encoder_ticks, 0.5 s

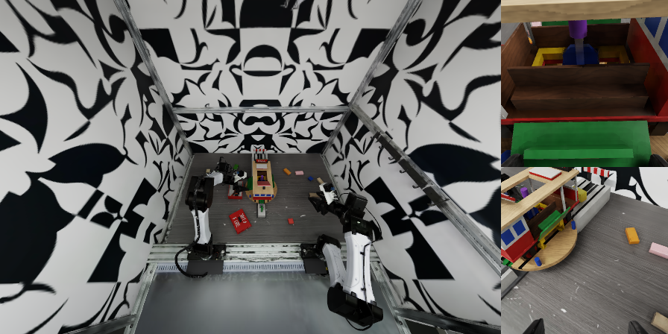R joints -22 34 41 -48 -46 -32, 214 -260 241, 75 47 -46, 53 -85 0, 54. L joints -8 118 72 -19 68 67, 382 89 100, -1 -94 -35, -100 2 -4, 83. Camera -116 79 904, 62 -1 -78, -1 -100 1
1803,2429,2511,1499,1522,1689,54,1957,3396,2870,1832,2821,2809,83

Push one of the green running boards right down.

1803,2429,2511,1499,1522,1689,55,1927,3425,2849,1930,2808,2739,83
